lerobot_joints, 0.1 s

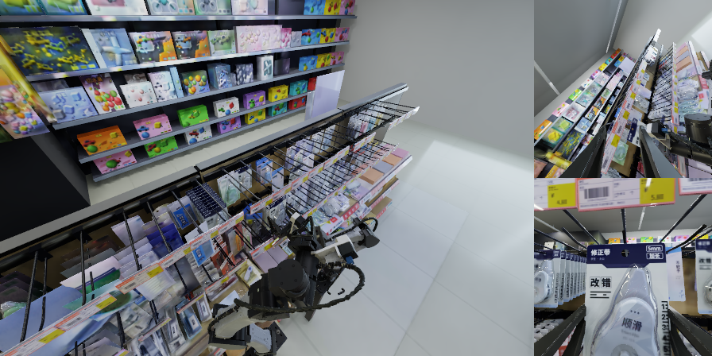R joints 62 60 40 69 49 -41, 232 -56 453, 87 4 50, 5 -100 0, 89. L joints -128 69 123 -33 -67 75, 26 14 640, 50 -86 13, -43 -38 -82, 45. Camera -133 322 1082, 58 -51 -64, -66 -75 0
{"right_j1.pos": 62.5, "right_j2.pos": 60.2, "right_j3.pos": 39.9, "right_j4.pos": 69.0, "right_j5.pos": 48.6, "right_j6.pos": -40.7, "right_grip.pos": 96, "left_j1.pos": -128.3, "left_j2.pos": 68.9, "left_j3.pos": 122.5, "left_j4.pos": -33.5, "left_j5.pos": -67.2, "left_j6.pos": 74.7, "left_grip.pos": 48}

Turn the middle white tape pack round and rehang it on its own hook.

{"right_j1.pos": 62.3, "right_j2.pos": 59.9, "right_j3.pos": 40.1, "right_j4.pos": 69.0, "right_j5.pos": 46.2, "right_j6.pos": -40.4, "right_grip.pos": 52, "left_j1.pos": -128.2, "left_j2.pos": 68.8, "left_j3.pos": 122.1, "left_j4.pos": -34.3, "left_j5.pos": -67.8, "left_j6.pos": 77.2, "left_grip.pos": 48}
